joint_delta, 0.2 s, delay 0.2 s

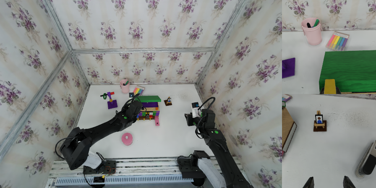R joints -3 45 33 -26 -8 -7, 276 -293 179, 80 11 -59, 13 -99 0, 43. L joints -44 86 55 -4 -41 -24, 366 95 205, 90 2 -43, 2 -100 1, 13. Camera -118 48 884, 64 -2 -77, -2 -100 0

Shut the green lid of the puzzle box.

R500500500500500500501 L463506386572481467496
